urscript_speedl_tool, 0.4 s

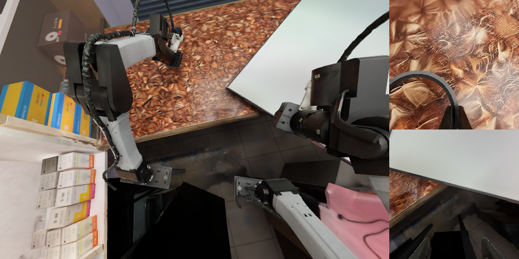R 249 359 141, 20 87 46, 91 0 -40, 56. L -111 496 515, 27 81 52, 89 -1 -45, 8. Camera 559, -6 95 30, 100 6 0

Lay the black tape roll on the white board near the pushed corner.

speedl(in_tool([0.000, 0.000, 0.000, 0.00, 0.00, 0.00]), a=5) # right
rq_move(99) # right
speedl(in_tool([0.085, 0.298, 0.023, -0.20, -0.02, 0.29]), a=5) # left
rq_move(251) # left
